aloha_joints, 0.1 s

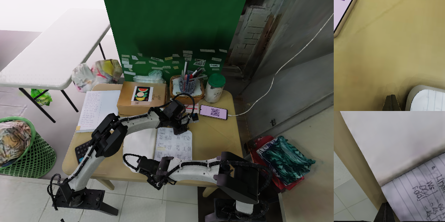R joints 76 110 68 -37 7 15, 113 13 19, 17 16 -97, 86 -50 6, 0. L joints -46 139 107 -20 18 27, 376 -124 27, 17 -64 -75, -98 -20 -6, 0. Camera -98 -39 877, 56 3 -83, 7 -100 1
[-0.811, 2.434, 1.868, -0.343, 0.315, 0.469, 0.00, 1.327, 1.912, 1.188, -0.645, 0.125, 0.262, 0.00]

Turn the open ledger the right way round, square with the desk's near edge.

[-0.809, 2.453, 1.891, -0.352, 0.314, 0.472, 0.00, 1.326, 1.913, 1.189, -0.645, 0.125, 0.262, 0.00]
